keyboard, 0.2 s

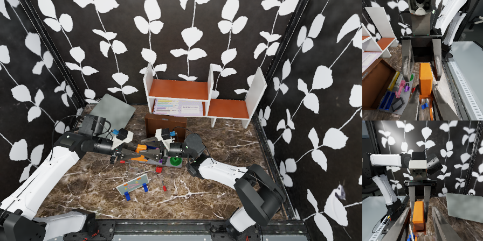R -132 575 353, -98 -17 -2, -3 2 100, 41. L -154 602 348, 93 36 1, 1 -1 -100, 21. Camera 882, 1 76 65, 100 -2 0

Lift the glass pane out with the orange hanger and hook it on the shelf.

R> s2 L> x21
